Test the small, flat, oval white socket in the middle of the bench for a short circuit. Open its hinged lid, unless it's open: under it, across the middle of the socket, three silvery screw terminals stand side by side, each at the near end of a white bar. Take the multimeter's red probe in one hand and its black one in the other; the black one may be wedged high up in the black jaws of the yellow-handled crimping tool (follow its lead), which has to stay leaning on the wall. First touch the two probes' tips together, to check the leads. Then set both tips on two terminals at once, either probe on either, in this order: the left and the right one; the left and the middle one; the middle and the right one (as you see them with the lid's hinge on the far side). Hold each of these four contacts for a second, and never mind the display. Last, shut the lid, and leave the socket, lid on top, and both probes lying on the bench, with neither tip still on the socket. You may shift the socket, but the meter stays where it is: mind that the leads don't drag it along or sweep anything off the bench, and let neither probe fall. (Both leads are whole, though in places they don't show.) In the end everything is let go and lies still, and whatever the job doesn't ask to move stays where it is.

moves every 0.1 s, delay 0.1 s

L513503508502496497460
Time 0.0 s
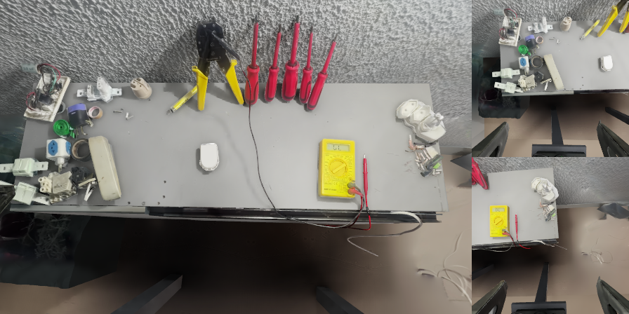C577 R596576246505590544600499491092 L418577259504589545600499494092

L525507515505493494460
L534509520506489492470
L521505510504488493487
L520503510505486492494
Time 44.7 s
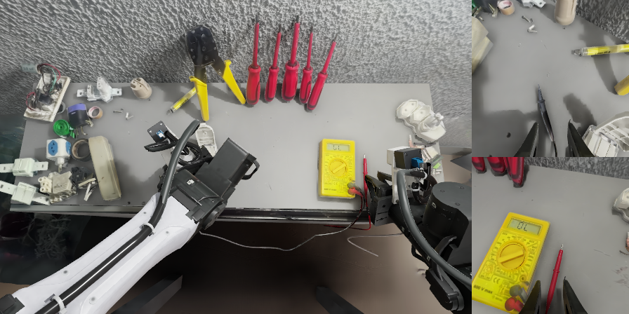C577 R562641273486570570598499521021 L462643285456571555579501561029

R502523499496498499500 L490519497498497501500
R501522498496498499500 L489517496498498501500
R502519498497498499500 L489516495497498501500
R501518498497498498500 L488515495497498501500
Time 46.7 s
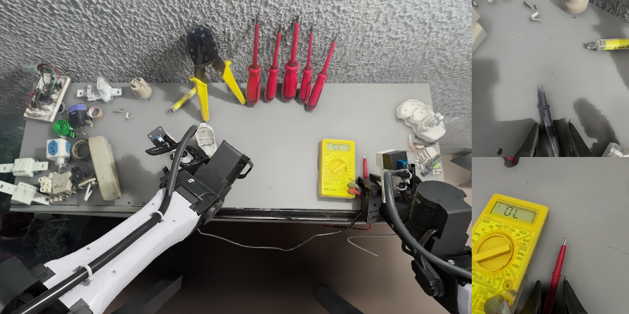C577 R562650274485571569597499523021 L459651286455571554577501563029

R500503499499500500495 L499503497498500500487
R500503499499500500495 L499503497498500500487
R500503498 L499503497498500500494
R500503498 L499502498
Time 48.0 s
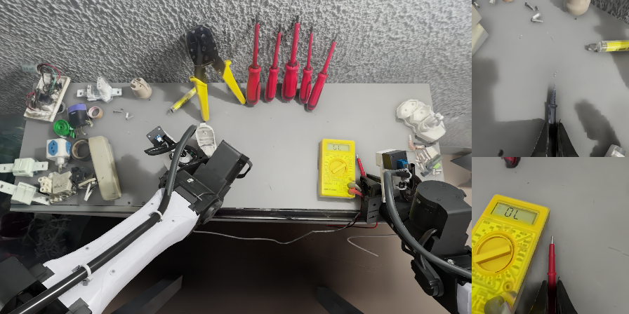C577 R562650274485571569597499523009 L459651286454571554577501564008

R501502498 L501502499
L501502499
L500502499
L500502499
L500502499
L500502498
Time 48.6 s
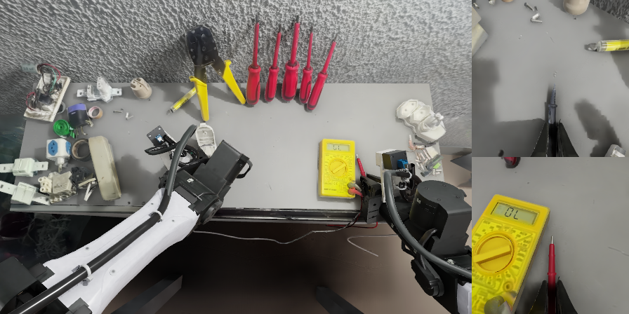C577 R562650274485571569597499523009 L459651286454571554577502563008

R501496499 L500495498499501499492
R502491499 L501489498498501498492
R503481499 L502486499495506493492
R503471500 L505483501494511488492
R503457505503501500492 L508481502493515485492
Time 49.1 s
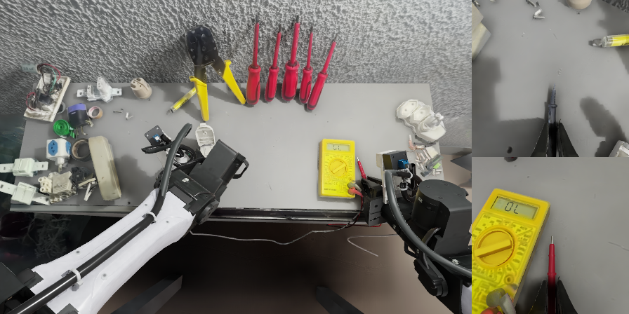C577 R563649272485575565597499523009 L457650284457575550579504561008

R502443511507501500492 L511480503493518484492
R501445518511501501493 L512481505497514488492
R489441523510499504492 L513481506499513489492
R478444519503498506493 L513479507501512490492
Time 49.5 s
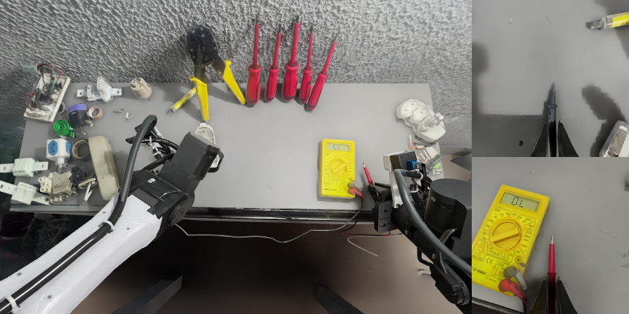C577 R564643268486580558597500523009 L458649282477587544587499549008

R468439518500497508492 L511478506500512489492
R472444521506498508492 L510479508502509492492
R467449520505499510492 L510477508502509491492
R461457513500499510492 L509477507501510491492
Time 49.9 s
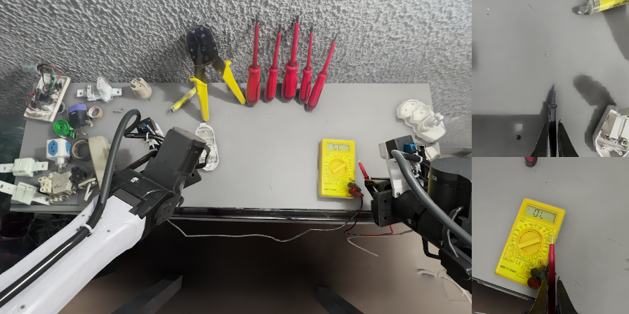C577 R557635269481585549596506526009 L460649281490591540591493540008

R455458514498498511492 L508476507501510490492
R451465514496499512493 L509475507501511489492
R450471512494499513492 L510474507500512488492
R452474511495499513493 L510473507501512489492
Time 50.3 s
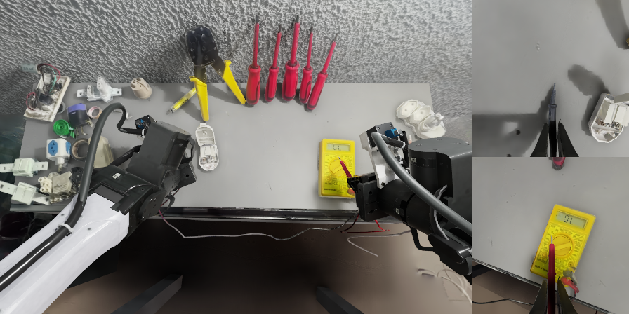C577 R546630270474588539595515528009 L460647279501594534593487534008

R451474511494499513492 L512472509501513488492
R449474510493499513493 L514471510501514487492
R450474511494499513493 L515470512502513487492
R449475510493499513492 L515469513503513487492
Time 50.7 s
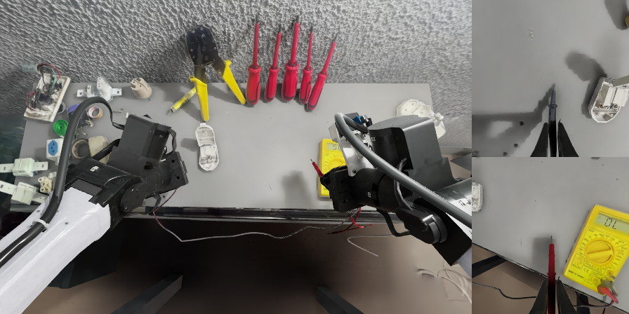C577 R533629270466591525592527527009 L461646277515596524595479525008

R448475509492499513492 L515468515503513487492
R449476509493499513493 L513469517504512488492
R448478508492498513493 L513471517504513487492
R447480508491498514493 L513474515502514487492
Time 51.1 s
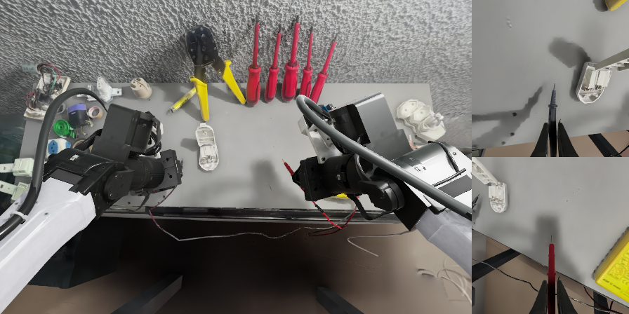C577 R519628271458590508589539523009 L463642275531594514593467516008

R450481508492498513492 L512477514502513489492
R450486506491498514493 L512477515503513488492
R449489506491498514493 L512476514503513488492
R452491506491498513493 L511477515503512488492
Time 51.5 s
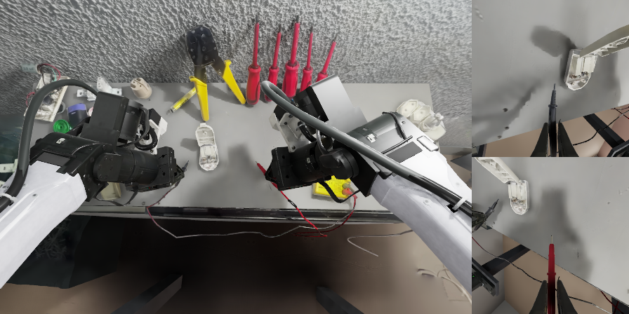C577 R507630272451587496585549520009 L464640274542591504590458509008

R457492504493498512493 L511478515504512489492
R463490504495499511493 L510480516505510491492
R467488504497499510493 L508481516506509492492
R471487504499499508493 L507482516506507494492
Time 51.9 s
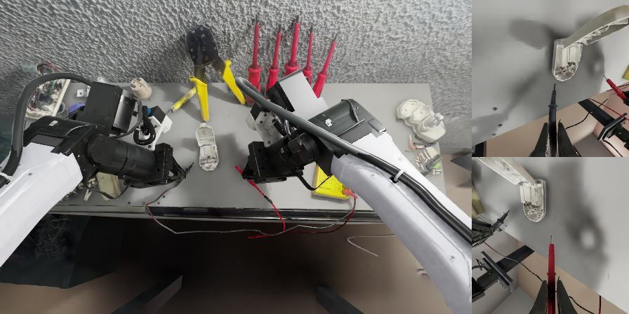C577 R497635273445582485581557515009 L466638273551586494586449503008

R474487504500499507493 L506483516506506495492
R477486503500499507493 L505485516506505496492
R479486504501500507493 L504486516507504497492
R481485504501500506493 L504486516507503497492
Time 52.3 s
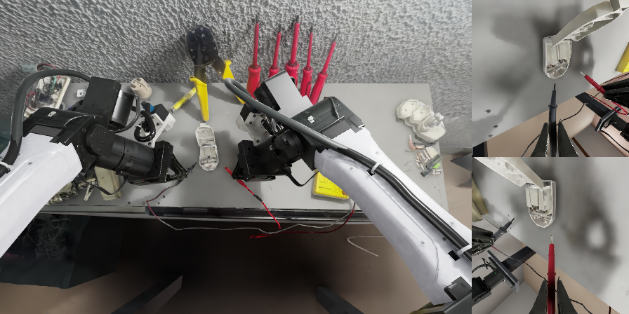C577 R493637273443580481579560513009 L467636273555583490583445500008

R484483503502500505493 L505484514504507494492
R485482504503500505493 L506482513501510491492
R487481504504500505493 L506483515503510491492
R487481504504500505493 L506485516507508493492
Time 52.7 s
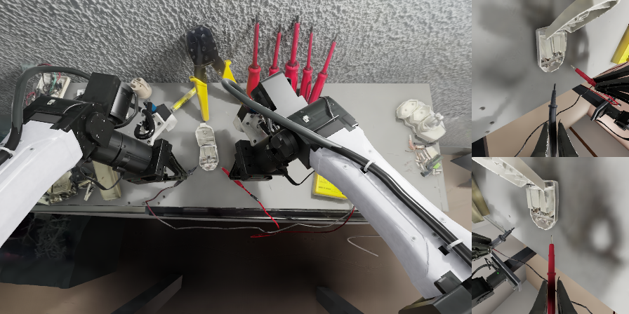C577 R491637273442579479579561511009 L467635272559579482580440499008

R488482503504500504493 L505486516509505495492
R488482503504499504493 L504487515509503497492
R490483503504499504493 L503489515508501499492
R493486503503500503493 L502489515507501500492
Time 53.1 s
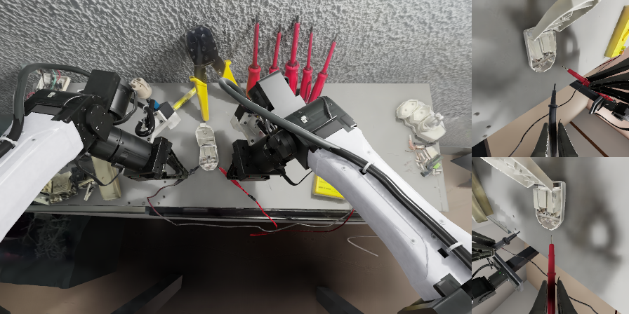C577 R490636273441578480578562512009 L468634273562576480576436495008

R498492502 L502490514506501500492
R498492503 L502492512506501500492
R499493502 L501497506503500501492
R499493502 L500499502
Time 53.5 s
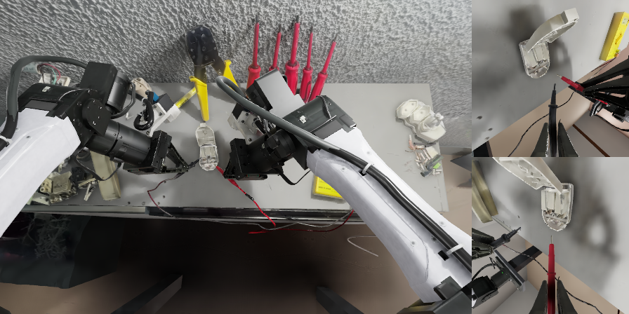C577 R489635274440578480577563512009 L468631276563576483576435492008

R500494501
R500494501
R500495501
R500495501
R500495500
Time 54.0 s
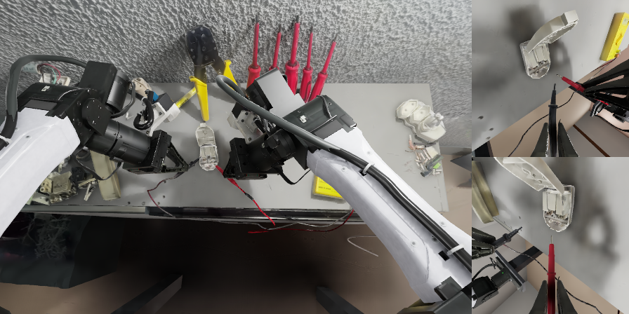C577 R489634274440578481577563513009 L468631276562576483576436491008

R500496500
hold
hold
R500503500
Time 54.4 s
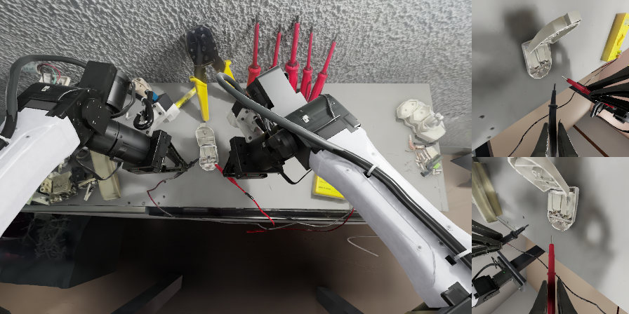C577 R488633274439577482576563513009 L468632276562577483577436492008

R500502500
R500502500
R500502500
R500502500
R500502500
R500502500
R500502500
R497502498 L504499500
R494503496 L507500499
R492503495 L509500498
R493503495 L509500496
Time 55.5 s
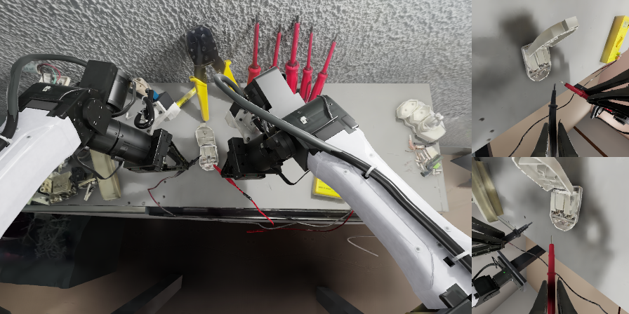C577 R487632273439577482576563514009 L469632277562577484577436492008

R496504499 L507502496
R498504504 L506504496
R499504506 L505505496
R501509505 L504506495
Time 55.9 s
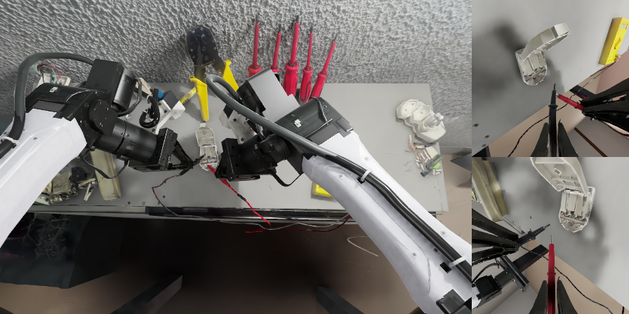C577 R484629274437576484575565516009 L471632277562577485577436491008

R503516501496501497493 L502506493
R504519500496501497493 L502506493497501500492
R504520499496501497493 L501506493497501500492
R504520499495501497493 L501506493497501500492
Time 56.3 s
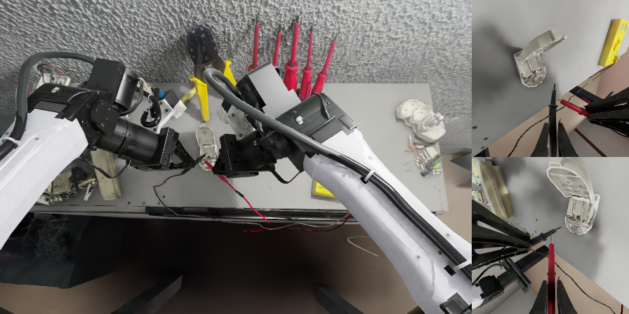C577 R484628275437576484574565517009 L471632278562577486577436491008

R504520499495501497493 L501506493497501500492
R504518499496501497493 L501506493497501500492
R504510500498501498493 L501506493497501500492
R503503500 L501505494
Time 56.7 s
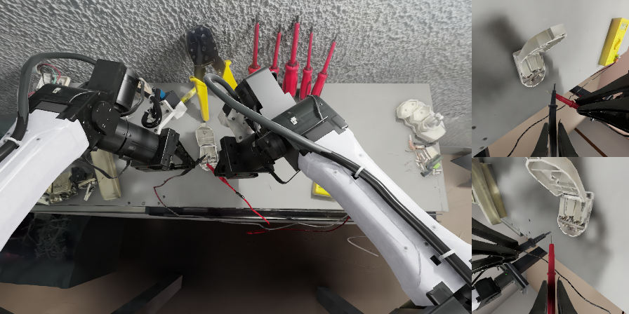C577 R484633274439577482576564514009 L471632277562577485577436491008

R503502500 L500504496
R502502499 L500503498
R502502499 L500502499
R502502499
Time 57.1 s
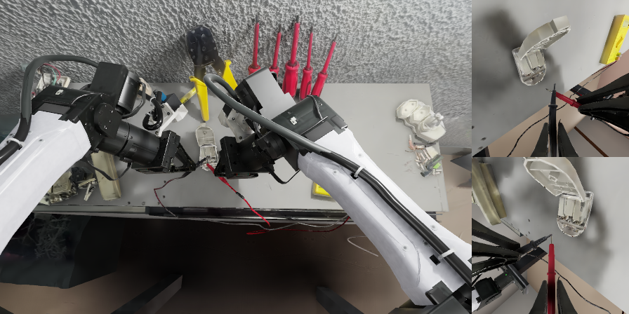C577 R484633274439577482576564514009 L472633276562577484577436491008

R502501499
hold
hold
R500497501
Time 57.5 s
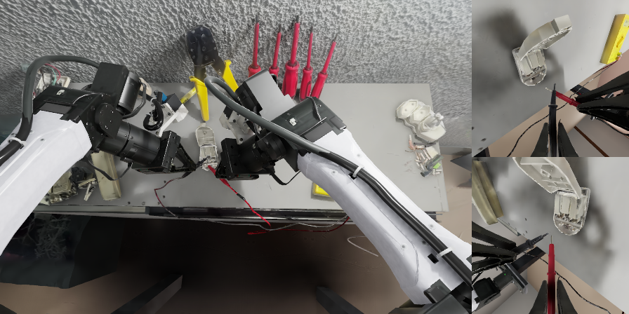C577 R485634274439577481576563513009 L472633276562577484576436491008

R499497501
R499497501
R500497501
R500497501
R499497501
R499497501
R499497501
R499497501
R499497501
R500497501 L499502498
R500497501 L498504496499500501492
R499497500 L498505493497500501492
R498497500500499501493 L498505493
R499497500 L498506493498500501492
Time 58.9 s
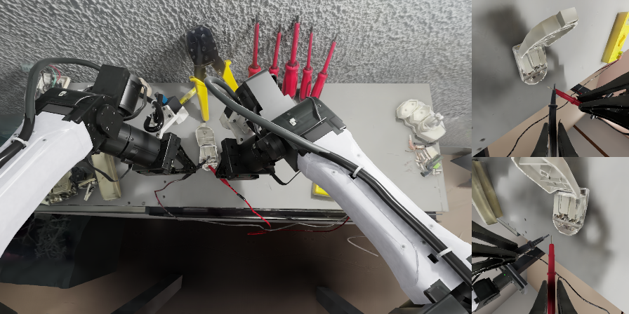C577 R485634274440577481577563513009 L471634275562576482577436492008

R498496500500499502493 L498506492497500501492
R498496500 L498504494
R498496499 L499503495
R497496499 L499503496
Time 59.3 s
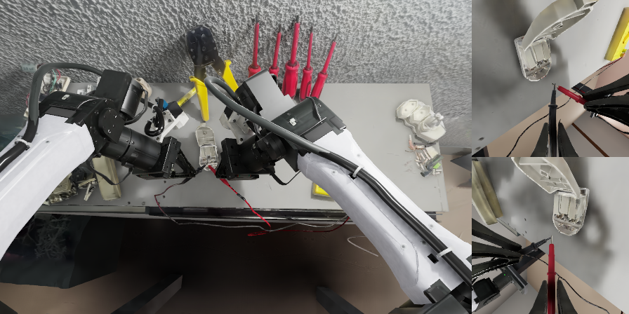C577 R485634274440577481577563513009 L471635273562576481577436493008

R497496499 L499502497
R497496500 L499501497
R498496501 L498502497
R498496501 L498502497
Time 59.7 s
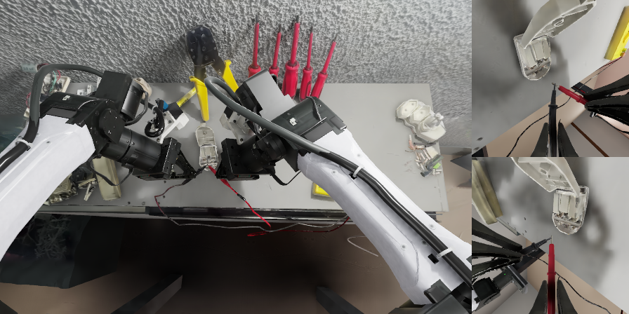C577 R485634273440578480577563513009 L471636273562576480576436494008

R497496501 L498501498
R496496501 L498501499
R497496502 L498501499
R497496502 L498501499
R497497501 L498501499
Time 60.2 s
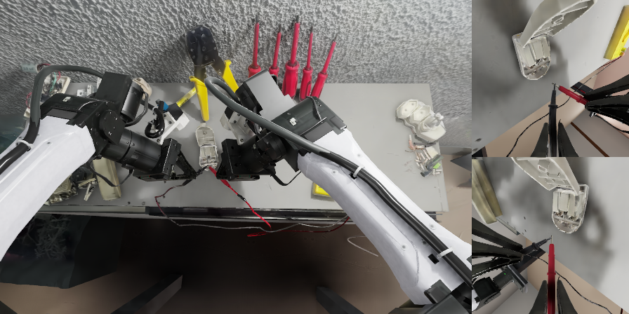C577 R485634273440578480577563513009 L471636273563575480576435494008

R497498501 L498502498
R498498500 L499502498
R498498501 L499502499
R499499501 L499502499
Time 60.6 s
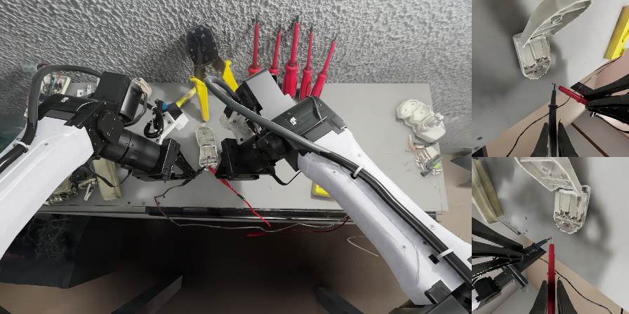C577 R485633273440577480577563513009 L471635273562576481576436493008

R499499501 L500502499
R498499500
hold
hold
hold
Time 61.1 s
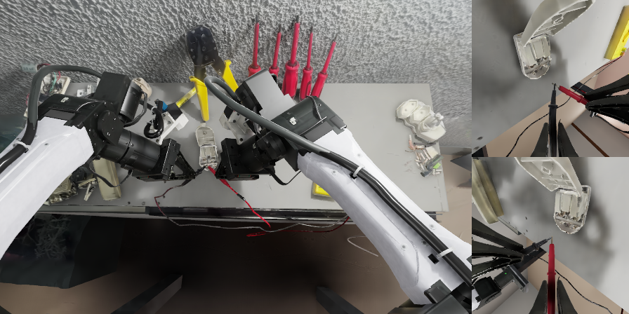C577 R485633273439577480576563513009 L471635273562576481576436493008

hold
hold
hold
hold
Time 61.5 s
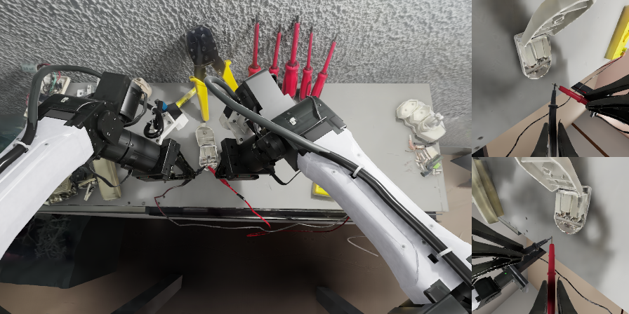C577 R485634273439577480576563513009 L471635273562576481577436493008

hold
hold
R503501500 L499499501
R506503500 L498497503498499500492
R507505501 L496500505
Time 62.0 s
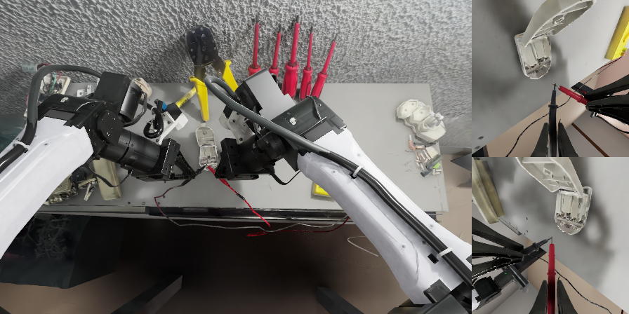C577 R485633274439577480576564514009 L471635273562576481577436493008

R509507503 L496503506
R511510504497501499493 L496508506
R512512505497501498493 L495511507
R512513506498502497493 L495514507
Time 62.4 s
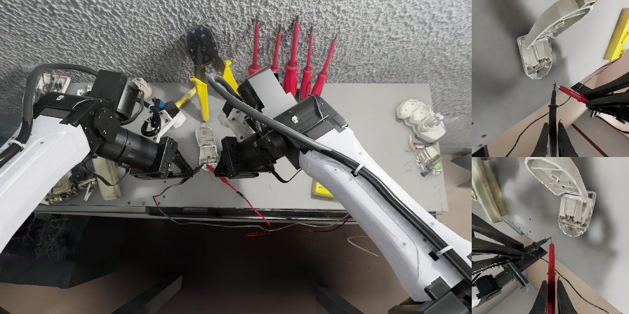C577 R484633274437575480573566515009 L470635273562576481576436493008

R512511506499502496492 L496512507
R513511507499503496493 L496511509
R513512509499503496492 L496512509
R516523503496503492492 L498506512
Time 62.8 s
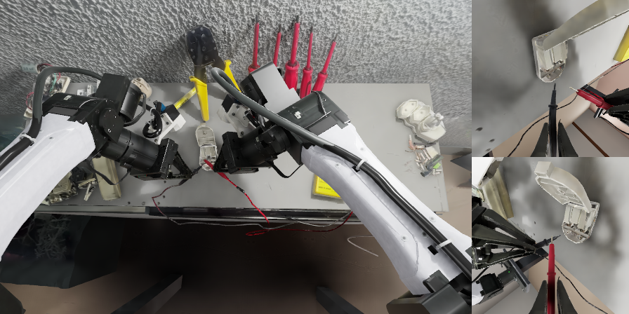C577 R484632277433572481570570517009 L468640273560577479578438495008

R516528499495503490492 L500499513503500497492
R516532496494503489492 L500495513503500496492
R517535494493503488492 L501494513504499496492
R517535494493504488492 L501493514504499496492
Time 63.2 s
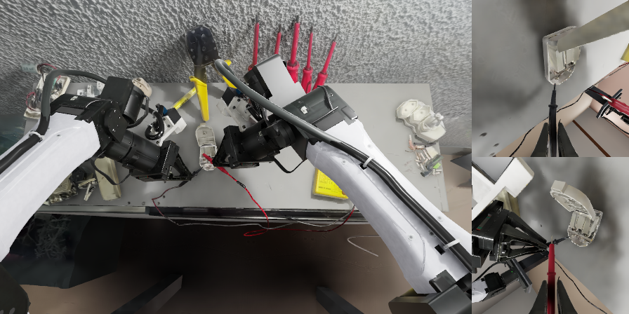C577 R484629279431570482567571519009 L468642273558578477579439495008

R517535495493504487492 L501493512503499496492
R517536494493504487493 L501493512503499496492
R516535495493504488493 L502493512503499496492
R514529496495503489492 L503494509502499496492
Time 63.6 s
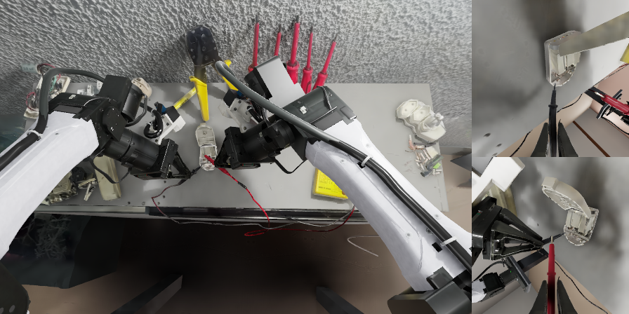C577 R485632278433572481569570518009 L467642274559578478579439495008

R510519497497503492493 L503495505501500497492
R506509499499502495493 L503497502
R502502500 L501498501
R500498501
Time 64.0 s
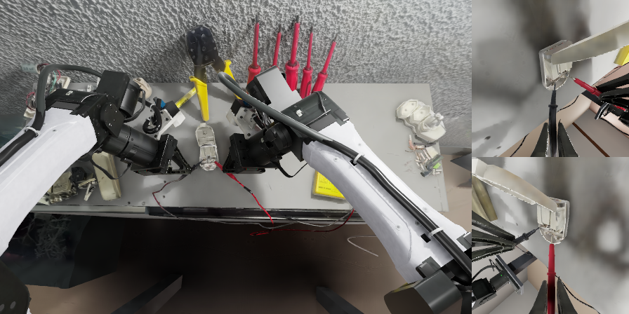C577 R488638277438576480575564513009 L468641276561577480577437494008

R499497501
R499497500
R499497500
R499497500
R499497500
R499497500
R499497500
R499497500
R499497500
R499497500
R499497500
R499497500
R499497500
R499497500
R499500500 L500503500
R499503500 L500506501
R500505501 L500507501
